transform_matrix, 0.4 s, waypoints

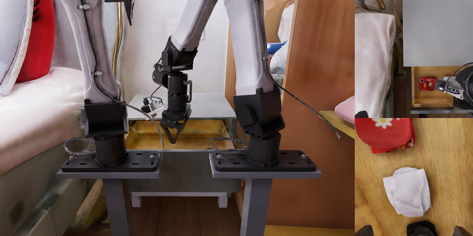R 229 29 298, 5 5 -100, 97 -24 4, 77. L 270 201 638, 47 -1 -88, -3 -100 0, 92. Camera -409 -1 594, 93 4 -35, 3 -100 -3
right matrix: 0.233 0.971 0.051 0.229 0.971 -0.235 0.048 0.029 0.059 0.039 -0.998 0.298; gripper: 0.077
left matrix: 0.884 -0.029 0.467 0.270 -0.026 -1.000 -0.013 0.201 0.467 -0.001 -0.884 0.638; gripper: 0.092

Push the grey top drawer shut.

right matrix: 0.595 0.798 0.091 0.199 0.797 -0.601 0.053 0.017 0.098 0.041 -0.994 0.352; gripper: 0.072
left matrix: 0.884 -0.029 0.467 0.270 -0.027 -1.000 -0.010 0.201 0.467 -0.004 -0.884 0.638
